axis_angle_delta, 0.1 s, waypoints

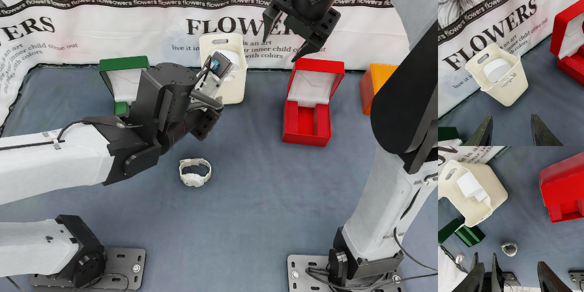R 349 -106 224, 7 29 -96, -45 -85 -29, 59. L 299 24 148, 82 -36 -45, -52 -79 -31, 43. Camera -84 -15 607, 50 3 -86, 4 -100 -1

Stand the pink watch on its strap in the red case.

right rotation: 0.97 -0.19 0.13 0.3; gripper: 6.0
left position: -2.3 6.9 -1.4; rotation: 0.36 0.93 -0.01 13.6; gripper: 4.4
